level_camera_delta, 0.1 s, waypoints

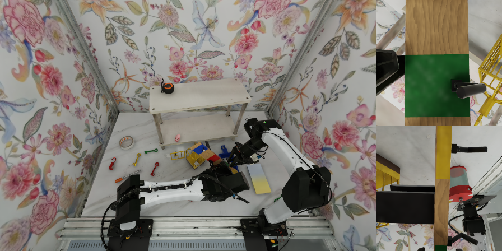R 191 689 342, -60 77 -21, 17 -13 -98, 23. L 128 664 325, 16 52 84, -78 59 -22, 46. Camera 878, -1 77 64, 100 1 0

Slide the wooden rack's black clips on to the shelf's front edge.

R501500502500502500501 L501504501500500499455
